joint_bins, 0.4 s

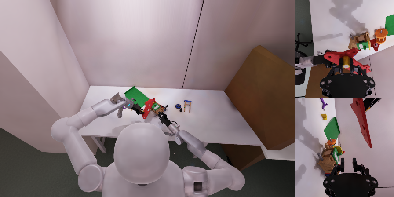R joints 27 54 -56 -110 -27 9 -5, 507 -88 137, 80 60 -8, 17 -10 98, 22. L joints -105 39 103 -88 106 -47 36, 491 48 198, 18 -56 -81, 94 33 -2, 18. Camera -122 -31 1109, 63 4 -78, 4 -100 -1

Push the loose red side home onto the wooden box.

125 125 143 142 184 109 139 98 139 139 104 123 57 95 67 18
